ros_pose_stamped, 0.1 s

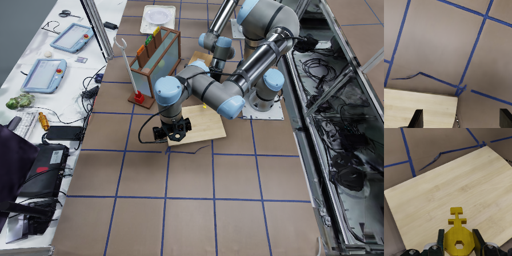R 347 434 116, 22 63 -74, 95 -32 0, 36. L 514 765 274, 0 0 -100, 94 35 0, 86. Camera 457 1128 1017, -2 -49 -87, -100 -2 4
right_pose: {position: {x: 0.3471, y: 0.4342, z: 0.1162}, orientation: {x: -0.759, y: -0.544, z: -0.292, w: 0.207}}
right_gripper: {position: 0.0363}
left_pose: {position: {x: 0.5135, y: 0.7645, z: 0.2737}, orientation: {x: -0.572, y: -0.820, z: -0.001, w: 0.002}}
left_gripper: {position: 0.0862}

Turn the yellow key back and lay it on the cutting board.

right_pose: {position: {x: 0.3454, y: 0.4560, z: 0.0461}, orientation: {x: -0.758, y: -0.546, z: -0.292, w: 0.207}}
right_gripper: {position: 0.0002}
left_pose: {position: {x: 0.5135, y: 0.7644, z: 0.2737}, orientation: {x: -0.572, y: -0.820, z: -0.001, w: 0.003}}
left_gripper: {position: 0.0868}
